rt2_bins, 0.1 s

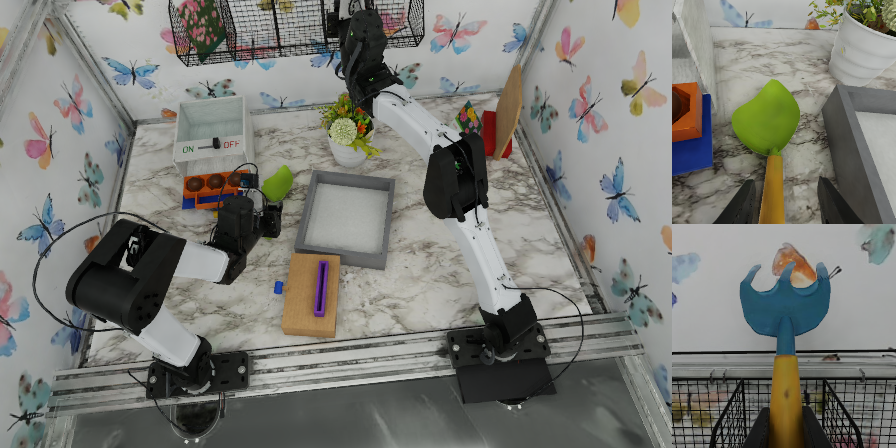R 651 -70 403, 96 -2 28, -2 -100 0, 23. L 356 149 79, 83 -31 -46, -28 -95 15, 44. Camera -170 22 860, 51 -3 -86, -9 -100 -3

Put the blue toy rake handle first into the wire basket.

0 131 128 127 129 125 128 255 128 128 128 128 128 128 133
